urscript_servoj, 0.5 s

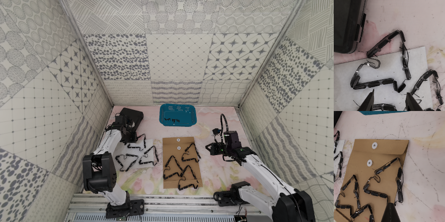R joints 8 58 35 -28 -25 12, 257 -197 127, 49 50 -72, 21 -86 -46, 0. L joints 1 96 70 -45 13 7, 369 272 102, 30 -24 -92, -17 -97 19, 40. Camera -94 78 915, 65 -5 -76, -8 -100 -1
servoj([0.1414, 1.0126, 0.6103, -0.4938, -0.4385, 0.2041]) # right
rq_move(255) # right
servoj([0.0145, 1.6790, 1.2221, -0.7907, 0.2337, 0.1264]) # left
rq_move(145) # left

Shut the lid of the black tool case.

servoj([-0.0398, 1.7413, 1.0871, -0.7748, -0.0128, 0.0976]) # left
